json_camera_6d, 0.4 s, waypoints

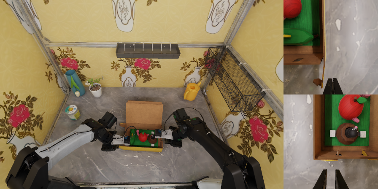R 140 263 758, -42 56 71, 5 -77 64, 12. L -138 290 749, 35 65 68, -8 74 -67, 0. Camera 845, 1 -66 -75
{"right": {"position": [0.140, 0.263, 0.758], "rotation": [-0.908, -0.300, -0.294, 0.049, -0.770, 0.637], "gripper": 0.012}, "left": {"position": [-0.138, 0.290, 0.749], "rotation": [0.934, -0.180, -0.310, -0.078, 0.741, -0.667], "gripper": 0.000}}

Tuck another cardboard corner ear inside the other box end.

{"right": {"position": [0.123, 0.274, 0.754], "rotation": [-0.917, -0.296, -0.267, 0.051, -0.752, 0.657], "gripper": 0.022}, "left": {"position": [-0.150, 0.306, 0.769], "rotation": [0.931, -0.194, -0.309, -0.060, 0.754, -0.654], "gripper": 0.000}}
